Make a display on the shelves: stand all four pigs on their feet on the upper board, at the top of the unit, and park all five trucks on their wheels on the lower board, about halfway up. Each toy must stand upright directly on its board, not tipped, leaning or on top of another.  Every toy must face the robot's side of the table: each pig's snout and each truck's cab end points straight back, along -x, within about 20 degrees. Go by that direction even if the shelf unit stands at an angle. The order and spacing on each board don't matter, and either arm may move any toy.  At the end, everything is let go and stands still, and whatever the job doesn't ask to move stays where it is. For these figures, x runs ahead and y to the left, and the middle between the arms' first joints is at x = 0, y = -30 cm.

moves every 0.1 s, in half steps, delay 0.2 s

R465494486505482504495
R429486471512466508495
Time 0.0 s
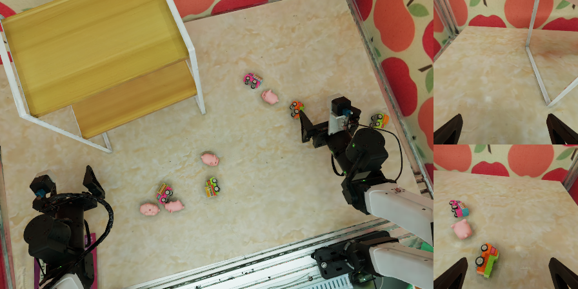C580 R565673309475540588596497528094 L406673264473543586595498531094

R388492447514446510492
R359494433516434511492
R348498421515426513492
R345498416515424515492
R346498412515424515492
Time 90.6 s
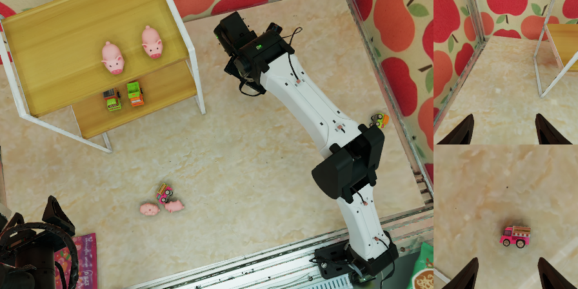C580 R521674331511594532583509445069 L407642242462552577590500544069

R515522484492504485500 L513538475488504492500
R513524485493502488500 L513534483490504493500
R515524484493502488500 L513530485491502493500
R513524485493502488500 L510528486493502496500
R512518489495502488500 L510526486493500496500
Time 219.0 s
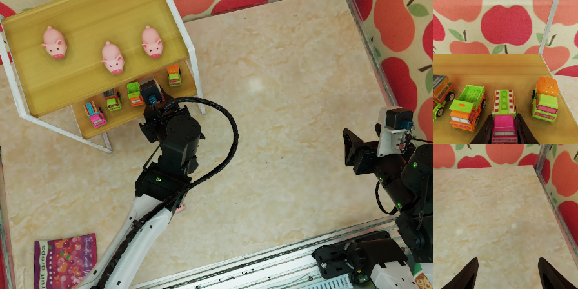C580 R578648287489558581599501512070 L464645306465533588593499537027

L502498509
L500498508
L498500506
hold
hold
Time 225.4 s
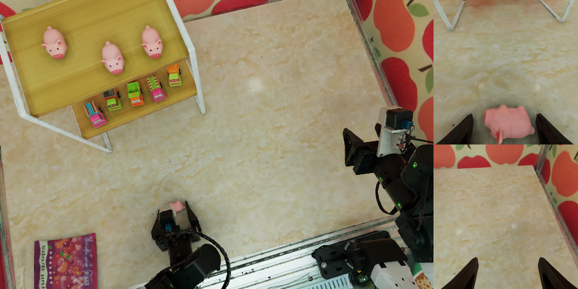C580 R578648287489558581599501512070 L469689243478551583597500526070

L503498503
hold
hold
hold
hold
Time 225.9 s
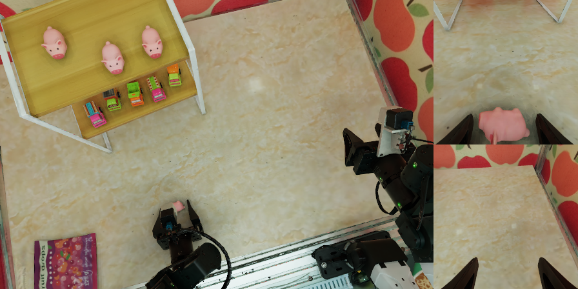C580 R578648287489558581599501512070 L470688244479551583597498526070

L498500499500500500495
L500500500500500500495
L500500500500500500492
L498500499500500500492
L498500499500500500492
L498500499500500500492
L498500499500500500492
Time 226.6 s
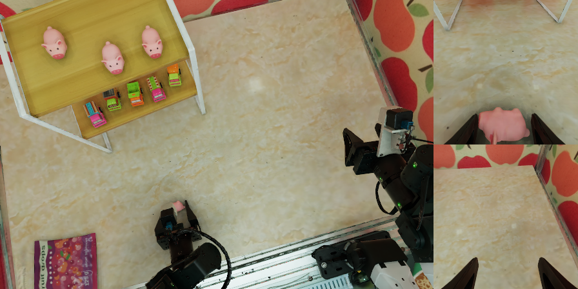C580 R578648287489558581599501512070 L470688244479551583597498526057

L500500500500500500492
L501500498500500500492
L501500498500500500492
L494498492495500505492
L490496485488500507492
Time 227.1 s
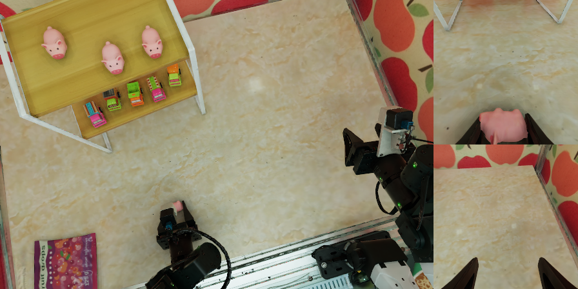C580 R578648287489558581599501512070 L470688244479551583597498526044

L492494477476502505495
L497492474469504499495
L503498474451500488506
L504506472435496481500
L506508471416490474500
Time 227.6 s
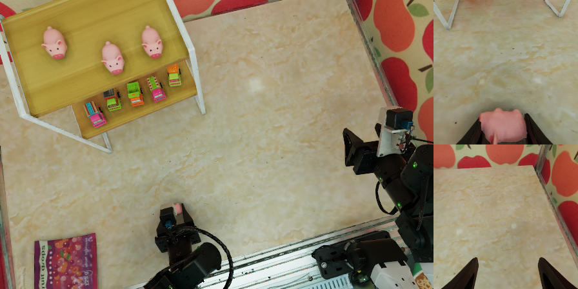C580 R578648287489558581599501512070 L470686242481560578597500524044

L509508463407488469500
L508508450398488465500
L507510438391488465500
L507512431386488463500
L512506429386488461500
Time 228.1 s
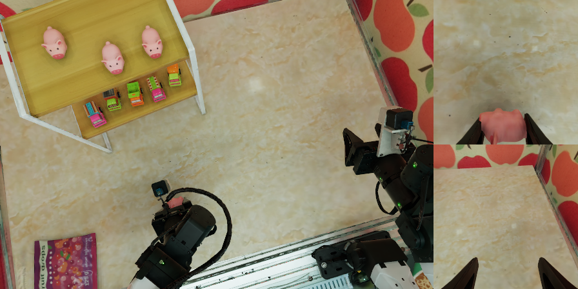C580 R578648287489558581599501512070 L472682246493591541593492535044

L514498437393488461500
L517490447397488460500
L516488459412490465500
L516488465426492468500
L513496462442494477500
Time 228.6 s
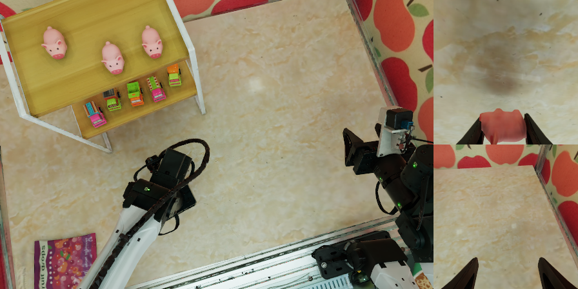C580 R578648287489558581599501512070 L473684248514598487587494549044

L512502466451496482500
L508510465464496488500
L505512466471498492500
L503508468476498495500
L501508467480498498500
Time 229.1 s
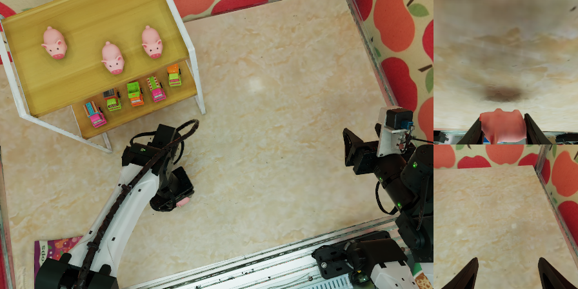C580 R578648287489558581599501512070 L475687248525591468585495553044

L501504469482498499500
L500498471484498499500
L499496473484498499500
L499498473484498499500
L499496473484498499500
L499496473485498500500
L499496475487498501500
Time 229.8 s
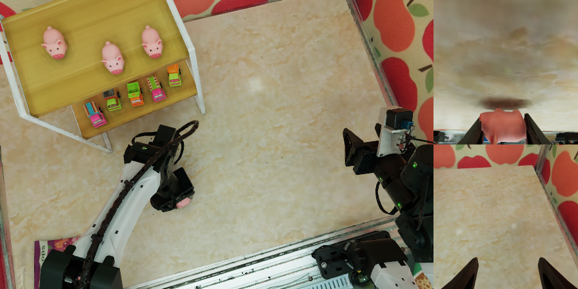C580 R578648287489558581599501512070 L475689247526590465585496553044

L499496481490498499500
L498498487492498500500
L498500491
L499500496
hold
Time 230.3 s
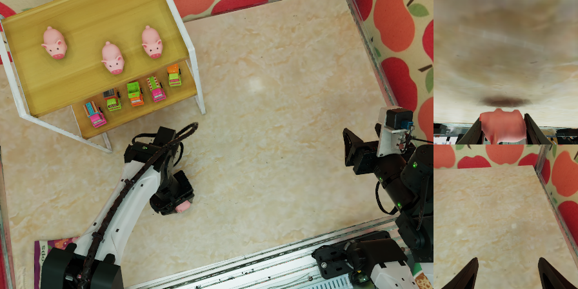C580 R578648287489558581599501512070 L475688244527588460584499554044

hold
hold
L500500500502502501528
L500500500502502501528
L500502500502502501516
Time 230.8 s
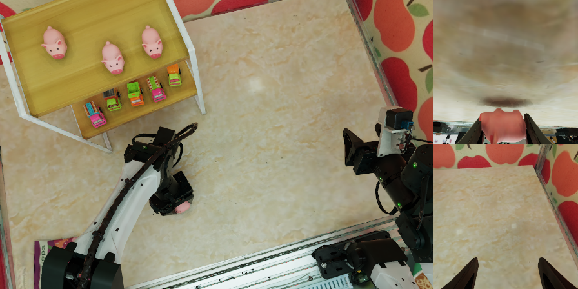C580 R578648287489558581599501512070 L475688244527587460584499554055

hold
hold
hold
L496484501499502502500
L490470497495502503500
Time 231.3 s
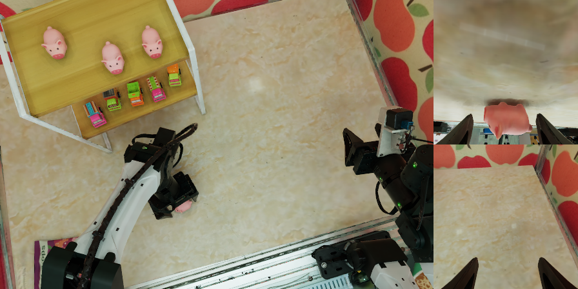C580 R578648287489558581599501512070 L475688243527587459584500554071

L488452521504506499500
L488438549518510497500
L488442557538524490500
L484452548552536486500
L484464527568550480500
L485470523581560477500
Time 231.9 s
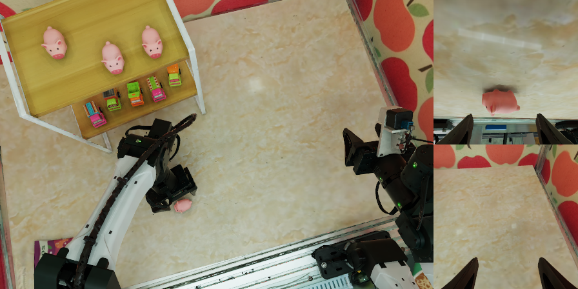C580 R578648287489558581599501512070 L474681248527590465588491546071

L487480523593566474500
L493484533599570474500
L495486538601572473500
L501482542604574471500
L504476543606574470500
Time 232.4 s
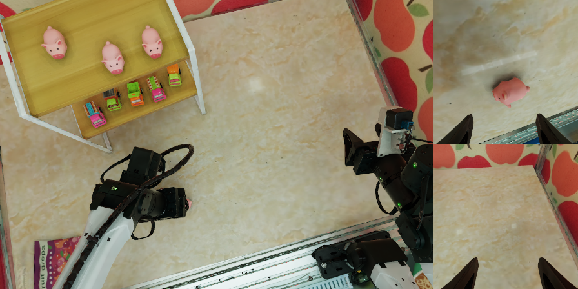C580 R578648287489558581599501512070 L470680242533594493594467502071

L505472539607576468500
L506468537609578469500
L507464533611578469500
L508462531612578472500
L506460529614576472500
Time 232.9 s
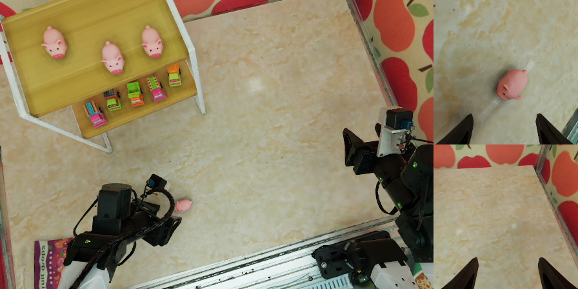C580 R578648287489558581599501512070 L466683239553583520578463449071

L501464540607566476500
L498472545599554480500
L518490545577544485495
L537502538558536487495
L546496536545526490492
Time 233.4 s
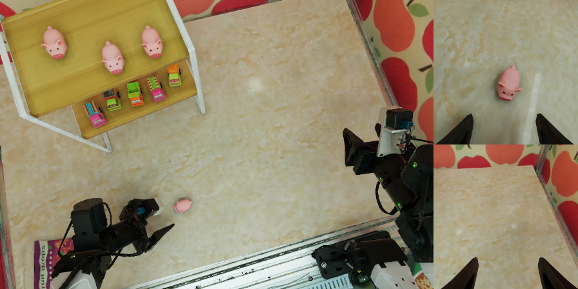C580 R578648287489558581599501512070 L464685240572561533552485416069

L545490538536516491492
L540482536529510492492
L536484535523504492492
L529484529519502493495
L526488524514502494500
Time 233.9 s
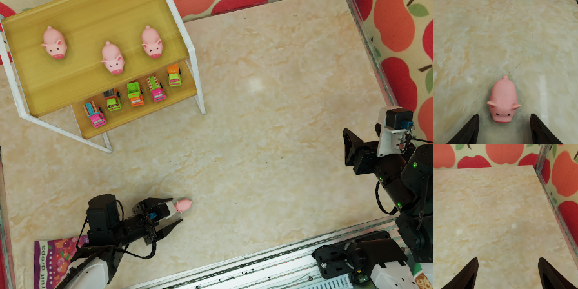C580 R578648287489558581599501512070 L472689242577556532542494409054

L521488523512500495500
L517492520512500495500
L510492517509500496500
L506490516509498496500
L502490513507498498500
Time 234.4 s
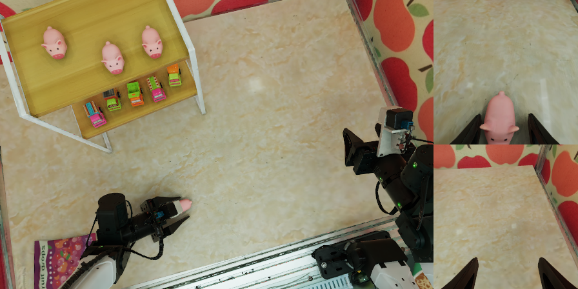C580 R578648287489558581599501512070 L476689243579553532540496409053

L502490513507500498500
L502492513509500498500
L502492513509500498500
L502492513509500498500
L504492509506500500500
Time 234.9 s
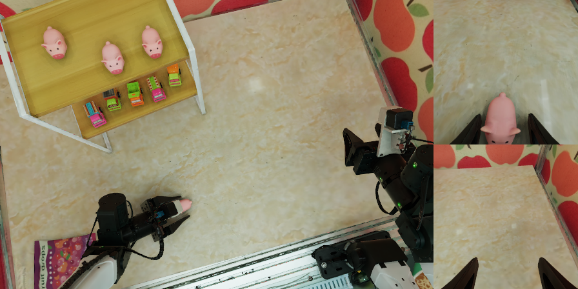C580 R578648287489558581599501512070 L476689243579552533541496409053

L502492507
L501496504
L499496504
L499496502
L499496502
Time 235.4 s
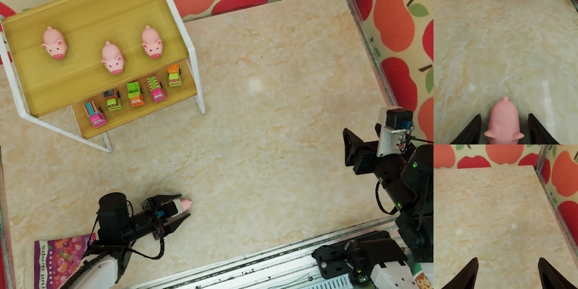C580 R578648287489558581599501512070 L476688244579551534541498409053

hold
hold
hold
hold
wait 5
L500502500500500500495
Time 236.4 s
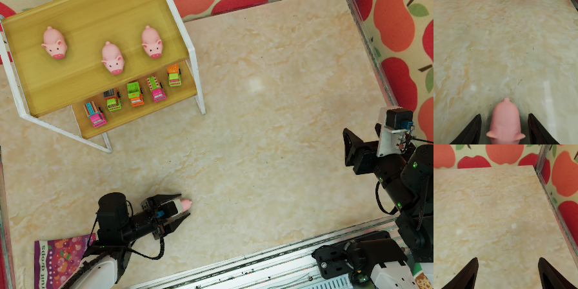C580 R578648287489558581599501512070 L476688245579551535541499409053

L500502500500500500495
L500502500500500500492
L500502500500500500492
L500502500500500500492
L500502500500500500492
L500502500500500500492
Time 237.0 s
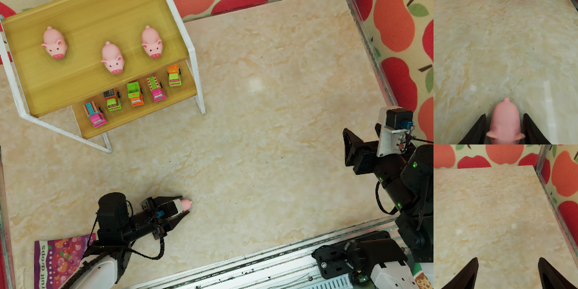C580 R578648287489558581599501512070 L476688245579551535541499409039

L500502500500500500492
L500502500500500500492
L500502500500500500492
L498496493492498500492
L497492489485498502492
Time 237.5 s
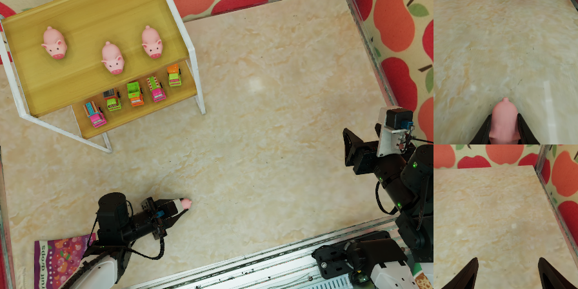C580 R578648287489558581599501512070 L476688245579551535541499409025

L489480488477490506495
L483468495474482509495
L468438518475468516506
L457418534475456522500
L446392549476442524500
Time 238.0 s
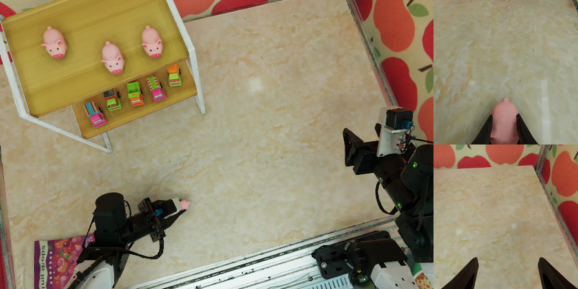C580 R578648287489558581599501512070 L474682245574557536547494412025

L440380551478432525500
L432378547477426521500
L427380546478420519500
L425380545484416514500
L425378543488414511500
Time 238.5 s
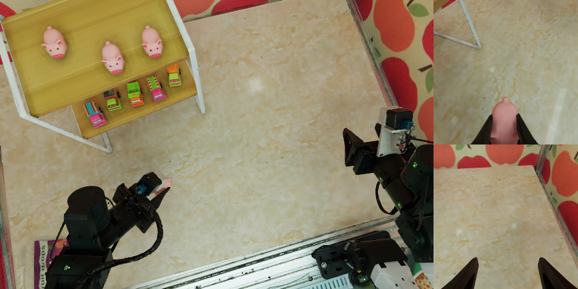C580 R578648287489558581599501512070 L465654259549565558577500436025

L423374543496414507500
L421368544503412505500
L420368546508412500500
L425374545511414497500
L429380544514420496500
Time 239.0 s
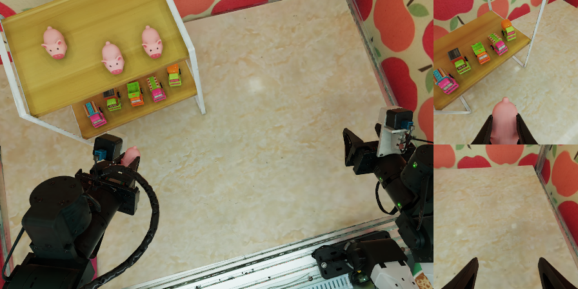C580 R578648287489558581599501512070 L455624271514563576598504478025

L436378542519426493500
L447402533518440495500
L456424523516452496500
L468454512509466498500
L475468507507476498500
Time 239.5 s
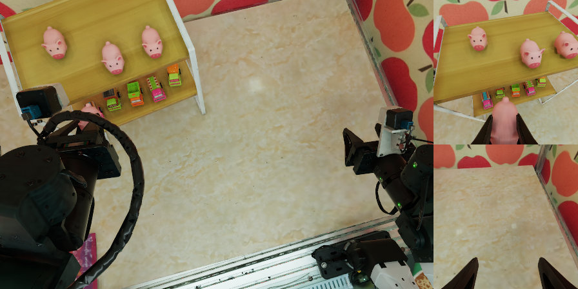C580 R578648287489558581599501512070 L447601280486553584599499517025

L482480503504484499500
L485488500502488501500
L490490499501492502500
L490490499501494502500
L492490500501494502500
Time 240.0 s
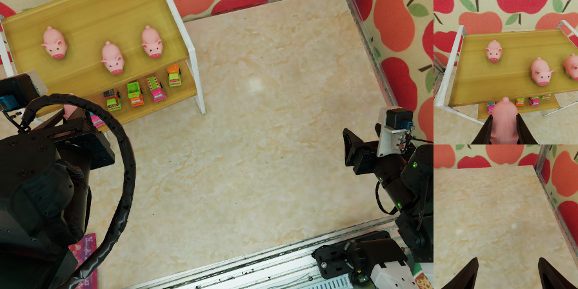C580 R578648287489558581599501512070 L445598282480552583597497525025

L492490500501494502500
L494492500
L496496499
hold
hold
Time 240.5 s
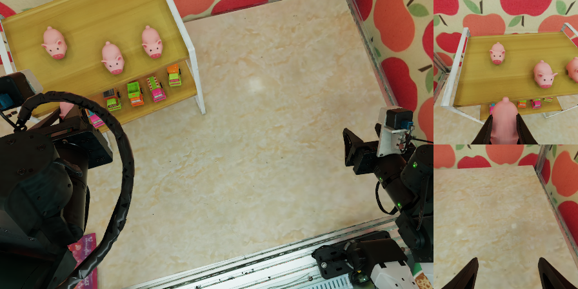C580 R578648287489558581599501512070 L444597281477551583596498528025

hold
hold
L496498530502498501500
L490496557502494499500
L480502577502492499500
L471514581502494499500
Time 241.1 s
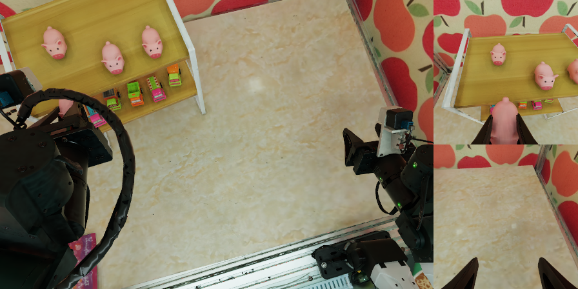C580 R578648287489558581599501512070 L444596285477550583596498528025

L466520561
L472514548
L486506534506502500500
L494506527506504500500
L496508520504504499500
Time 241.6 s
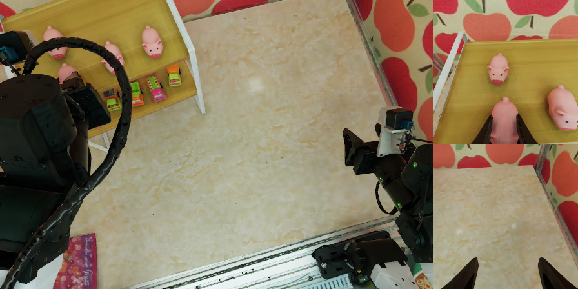C580 R578648287489558581599501512070 L439602296472552581594499533025

L496514515
L494516513
L495518511
L496512507
L498512508
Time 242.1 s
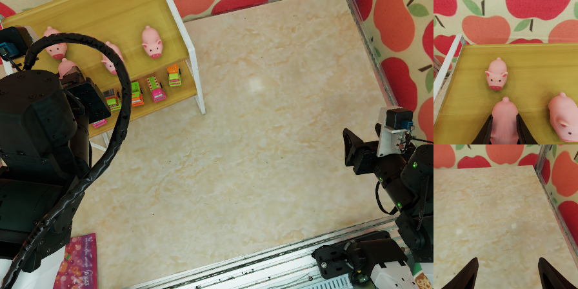C580 R578648287489558581599501512070 L439602298473551582594498533025

L498512508
L498510506
hold
hold
hold
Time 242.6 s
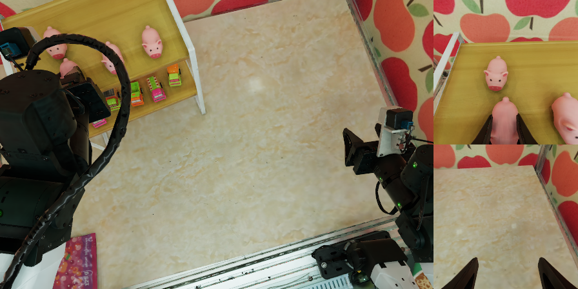C580 R578648287489558581599501512070 L438604299473551582595498532025

hold
hold
hold
L499500498499498502528
L499500498500498500528
L499500498500498500517
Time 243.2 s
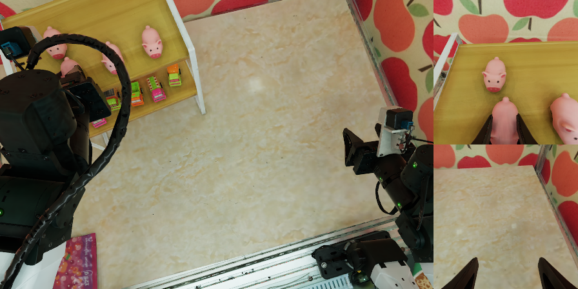C580 R578648287489558581599501512070 L439604299474551582595498531035

hold
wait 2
L504496487498498501500
L510494474
L517482455
L522470438500500500500
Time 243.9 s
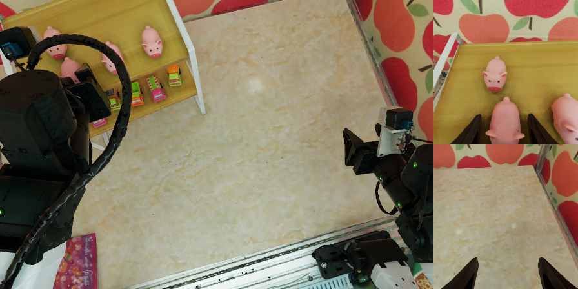C580 R578648287489558581599501512070 L438604299473551582595498532052

L521464421505502497500
L513470410507504496500
L482510395503502497518
L459540390501500498518
L434566396498500499509
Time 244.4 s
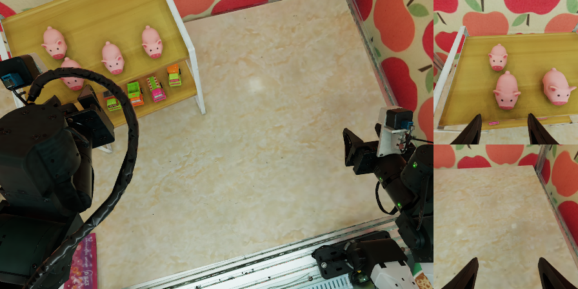C580 R578648287489558581599501512070 L441603284475551582595499530060

L416566409499498498500
L415566418501500498500
L424568422502502499500
L438576418502504499500
L444580418504506499500
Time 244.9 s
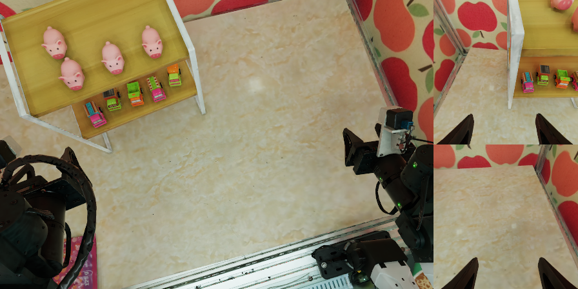C580 R578648287489558581599501512070 L422621262469557576592500538070

L457584419504504499500
L462586421504502499500
L479566442504504499500
L489548459504506499500
L499524481506508500500
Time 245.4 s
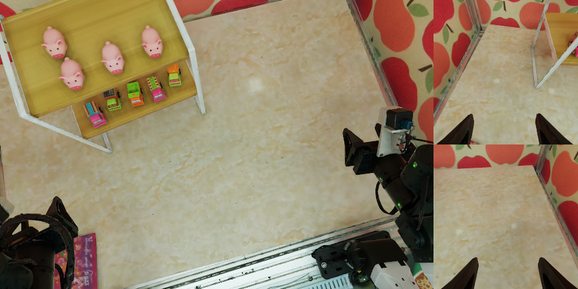C580 R578648287489558581599501512070 L409643241464560571589500546070

L503514490506508500500
L504502499506508500500
L505494504506508500500
L507490506506506502500
L507492506504506501500
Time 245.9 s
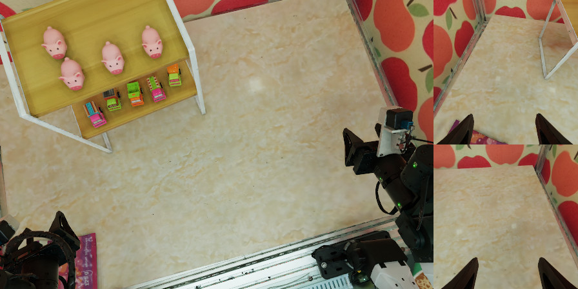C580 R578648287489558581599501512070 L408648237464560572589499545070

L507492506504506501500
L507494506504506501500
L507494506
L505496504
L503498503
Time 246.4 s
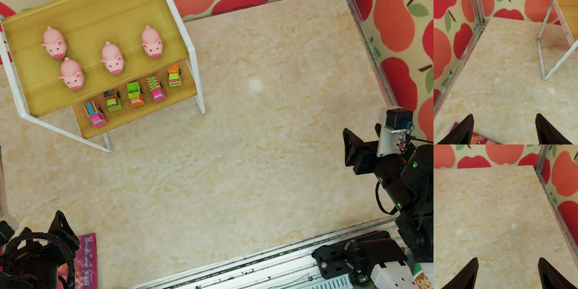C580 R578648287489558581599501512070 L408648237465558573590499544070

hold
hold
hold
hold
hold
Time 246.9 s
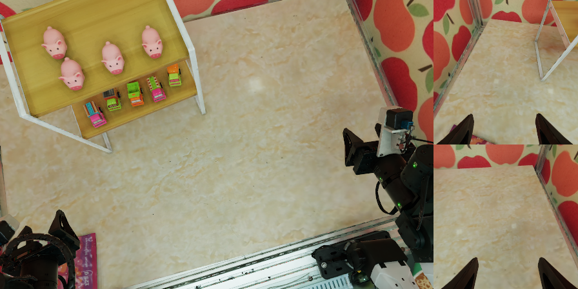C580 R578648287489558581599501512070 L408647238466558574590499543070

hold
hold
hold
hold
hold
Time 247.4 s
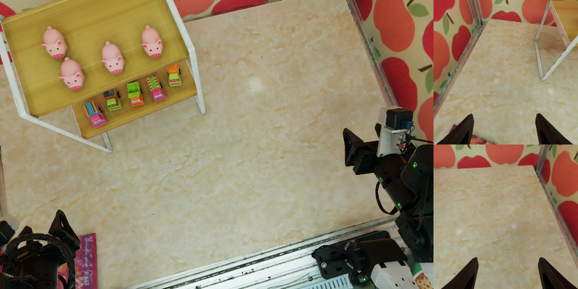C580 R578648287489558581599501512070 L409647238466558574590499543070

hold
hold
hold
hold
hold
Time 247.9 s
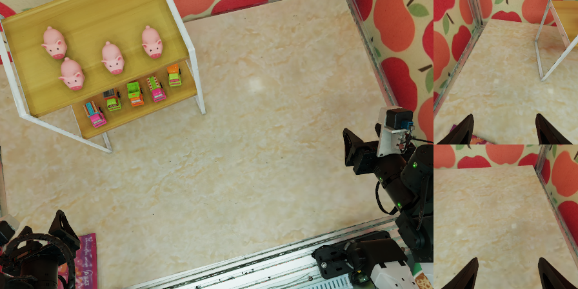C580 R578648287489558581599501512070 L409647238466558574590499543070

done
